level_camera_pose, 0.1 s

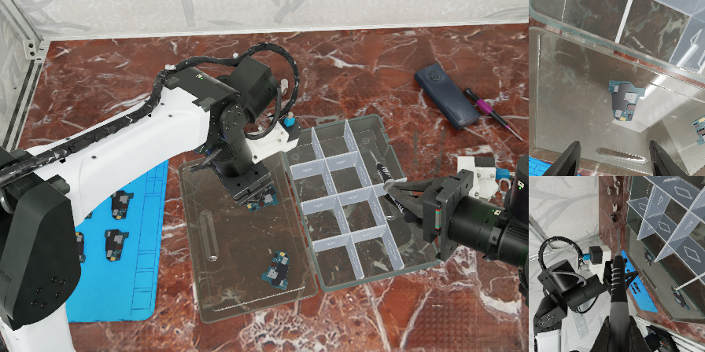R 141 528 241, -70 42 57, 17 88 -44, 13. L -67 642 318, 13 99 4, 55 -3 -83, 59. Camera 726, -5 89 46, 100 6 0
R535632310430542557517588456013 L483661330513599504555497417059

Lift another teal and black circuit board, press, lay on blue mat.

R535632310430542557517588456000 L490663332513599502546496411060
